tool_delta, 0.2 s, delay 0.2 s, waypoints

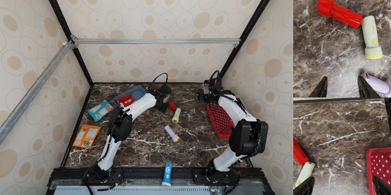R 388 707 561, 2 83 56, 100 0 -4, 93. L 113 761 512, 27 92 27, 84 -9 -54, 46. Camera 879, 0 78 63, 100 -1 0

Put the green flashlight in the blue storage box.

R500500500499499500500 L521554521503505492499
